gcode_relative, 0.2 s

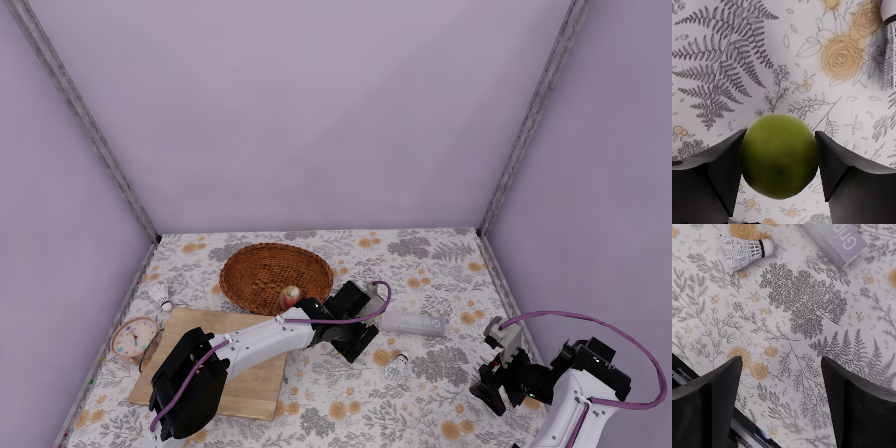R 191 -363 162, 58 50 -64, 65 -76 -2, 69. L 316 -93 62, 31 -40 -86, -79 -62 0, 57. Camera -75 -62 885, 71 0 -71, -2 -100 -1

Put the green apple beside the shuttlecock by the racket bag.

T1 G91 G1 X0.0 Y0.0 Z0.0 A0.0 B0.0 C0.0 S68.3
T2 G91 G1 X-8.5 Y-4.3 Z-23.8 A0.5 B0.1 C-0.8 S16.5
